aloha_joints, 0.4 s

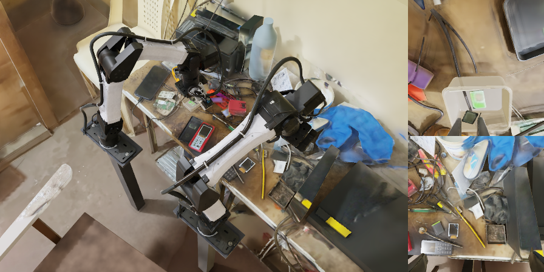R joints -14 77 98 -84 -6 -11, 275 -278 308, 47 0 -88, -1 -100 -1, 92. L joints -18 105 70 -53 0 84, 318 126 44, 4 -1 -100, -98 21 -4, 12. Camera -286 -451 1211, 38 32 -87, 66 -75 1
[-0.320, 1.838, 1.225, -0.928, 0.006, 1.466, 0.13, -0.240, 1.349, 1.713, -1.462, -0.106, -0.198, 1.00]

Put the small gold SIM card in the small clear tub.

[-0.326, 1.874, 1.202, -0.907, 0.006, 1.460, 0.08, -0.240, 1.349, 1.713, -1.462, -0.106, -0.198, 1.00]
